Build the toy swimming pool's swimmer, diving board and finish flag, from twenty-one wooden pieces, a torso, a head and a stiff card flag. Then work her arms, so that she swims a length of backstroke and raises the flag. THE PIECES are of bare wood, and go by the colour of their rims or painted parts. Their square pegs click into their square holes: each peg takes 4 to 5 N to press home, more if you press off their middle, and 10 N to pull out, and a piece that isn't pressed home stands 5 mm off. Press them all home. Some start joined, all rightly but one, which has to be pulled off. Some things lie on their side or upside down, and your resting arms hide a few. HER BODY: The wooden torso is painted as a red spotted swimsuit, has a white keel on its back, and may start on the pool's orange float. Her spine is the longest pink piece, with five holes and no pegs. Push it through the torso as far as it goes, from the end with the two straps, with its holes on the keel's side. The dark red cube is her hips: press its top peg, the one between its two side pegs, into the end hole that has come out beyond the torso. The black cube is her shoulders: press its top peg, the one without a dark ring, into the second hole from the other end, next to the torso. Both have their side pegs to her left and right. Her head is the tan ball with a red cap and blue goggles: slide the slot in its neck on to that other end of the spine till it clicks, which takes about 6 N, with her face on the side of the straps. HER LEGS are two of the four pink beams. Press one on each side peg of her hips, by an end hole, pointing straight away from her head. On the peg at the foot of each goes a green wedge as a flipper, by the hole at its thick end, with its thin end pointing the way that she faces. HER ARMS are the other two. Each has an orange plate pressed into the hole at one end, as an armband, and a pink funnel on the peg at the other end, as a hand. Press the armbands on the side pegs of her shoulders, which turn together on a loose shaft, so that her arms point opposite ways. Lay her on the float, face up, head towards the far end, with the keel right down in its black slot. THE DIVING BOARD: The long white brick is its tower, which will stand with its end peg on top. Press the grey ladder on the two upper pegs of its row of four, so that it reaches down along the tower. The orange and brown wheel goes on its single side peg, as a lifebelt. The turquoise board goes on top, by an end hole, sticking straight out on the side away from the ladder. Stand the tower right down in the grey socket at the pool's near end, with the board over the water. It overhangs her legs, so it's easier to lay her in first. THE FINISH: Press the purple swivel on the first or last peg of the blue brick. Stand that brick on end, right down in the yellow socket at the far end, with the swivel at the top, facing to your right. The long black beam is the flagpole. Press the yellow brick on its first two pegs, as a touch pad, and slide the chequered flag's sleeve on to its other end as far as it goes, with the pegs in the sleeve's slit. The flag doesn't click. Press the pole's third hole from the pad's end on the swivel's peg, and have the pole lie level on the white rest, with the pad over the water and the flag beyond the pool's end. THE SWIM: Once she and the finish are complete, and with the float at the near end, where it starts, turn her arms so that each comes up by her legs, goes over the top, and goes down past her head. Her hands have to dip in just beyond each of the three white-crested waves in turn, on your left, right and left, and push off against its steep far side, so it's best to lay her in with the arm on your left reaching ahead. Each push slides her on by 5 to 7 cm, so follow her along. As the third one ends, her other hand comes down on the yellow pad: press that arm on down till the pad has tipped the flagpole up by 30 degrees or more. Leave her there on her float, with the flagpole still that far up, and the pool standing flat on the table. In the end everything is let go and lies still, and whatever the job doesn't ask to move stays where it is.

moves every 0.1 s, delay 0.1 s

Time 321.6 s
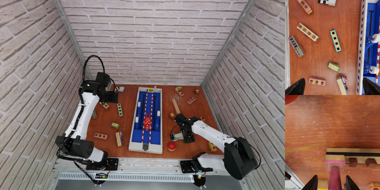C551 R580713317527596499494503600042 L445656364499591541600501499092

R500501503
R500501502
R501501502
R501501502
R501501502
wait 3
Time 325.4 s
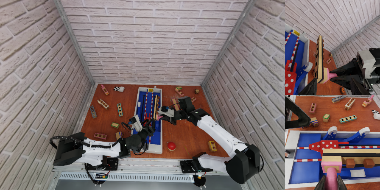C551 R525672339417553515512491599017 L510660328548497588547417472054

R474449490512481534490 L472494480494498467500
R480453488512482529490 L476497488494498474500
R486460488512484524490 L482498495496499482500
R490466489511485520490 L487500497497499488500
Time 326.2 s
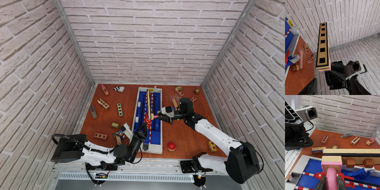C551 R517663334402521499496483598017 L502657322544487589514403479054

R497485495506493508490 L500507506
R498485497506494507490 L502507506
R498486497505495507490 L504506505500502502500
R498487497505495506490 L506505504500502503500
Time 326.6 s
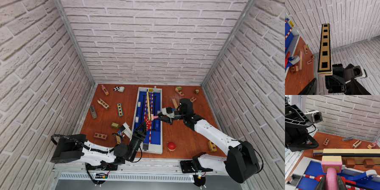C551 R517663333402518497493481598017 L501657324542487590513403480054

R498488497504495506490 L506505503500503503500
R498487498505496505490 L506504501501503503500
R499487498505496505490 L505504500501502503500
R499487498504496504490 L505504499501502503500
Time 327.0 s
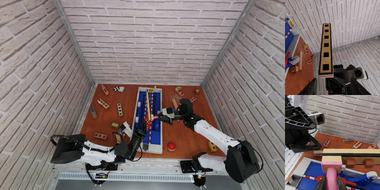C551 R517663333402517496493481598017 L501658325543487589513403480054

R499488498504496504490 L504504500501502503500
R499488499504497504490 L504504500501502503500
R499488499504497504490 L504504499501502503500
R499488499504497504490 L504504500500501503500
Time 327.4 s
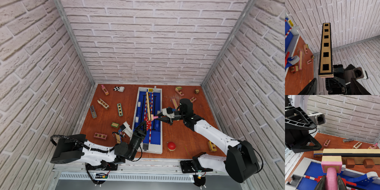C551 R517663333401517496492481598017 L501657325543487589513403480054

R499488499504497504490 L504504500
R499488499504497504490 L504504500
R499489499504497504490 L503504500
R499491500503498503490 L503504500
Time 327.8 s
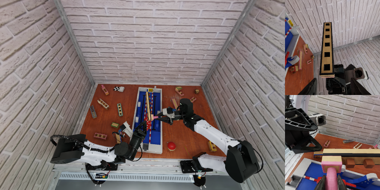C551 R517662333401515494491479597017 L502657325543488589513403480054

R499493501502499502490 L503504500
R499495501 L503503500
R500496501 L503503500
R500496501 L503503500
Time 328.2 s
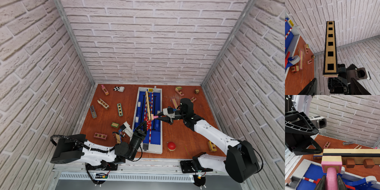C551 R517661333401514493491478597017 L502658325543488589514403480054

R500496501 L503503499
R499496501 L503503500
R499496501 L503503500
R499496501 L503503500
R499496501 L503503499
R499496501 L503503500
R500497501 L502503500
R500497501 L502503500
R500497501 L503503499
R500497501 L506502510500501501500
R500497501 L508502518499501501500
R500497501 L509502518
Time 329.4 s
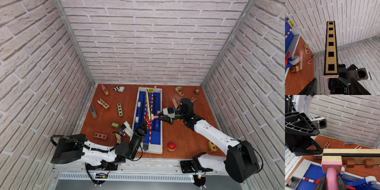C551 R517661333401514493491478597017 L502657328542488590514403480054

R500497501 L512502514499503501500
R500497501 L513504511499504502500
R500497501 L512503512499503502500
R500498501 L509503508499503502500
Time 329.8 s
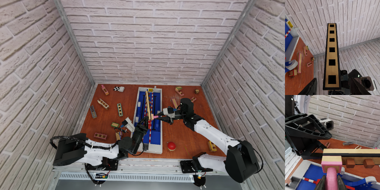C551 R517660333401513493491478597017 L504657333542488590513403481054

L508504506499503502500
L507504506500502502500
L507503507
L508502508
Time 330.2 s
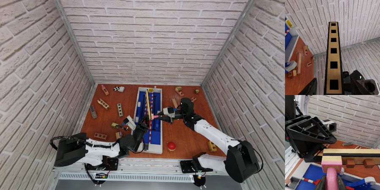C551 R517660333401513493491477597017 L506657335543489590514403482054

L507500508
L505501506
L504502503
L504503501
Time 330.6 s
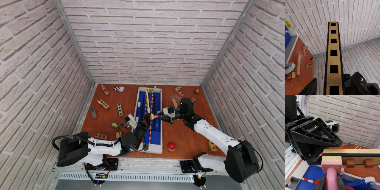C551 R517660333401513493491478597017 L507657337543489590514403481054

L503503501
L503503501
L502502501
L502502501
L502502501
L502502501
L502502501
L501502501
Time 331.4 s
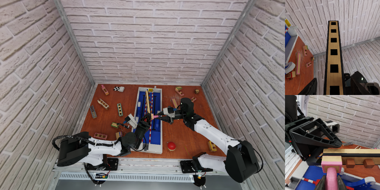C551 R517660333401513493491478597017 L507657337544489589514403481054

hold
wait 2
L500499500
L500498501
L500498501
